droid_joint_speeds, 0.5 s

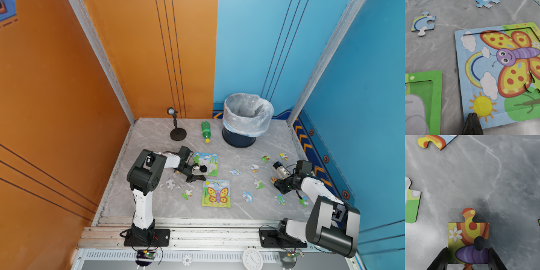R joints -21 75 33 -30 -16 -44, 248 -350 41, 39 14 -91, 43 -90 4, 39. L joints -22 116 60 -22 53 76, 283 49 19, -18 -79 -59, -97 23 0, 0. Camera -122 48 897, 64 1 -77, 1 -100 -1

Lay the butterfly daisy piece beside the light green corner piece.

[0.52, -0.20, -0.04, -0.14, 0.03, 0.09, 0.62, 0.00, 0.00, 0.00, 0.01, 0.00, 0.00, 1.00]
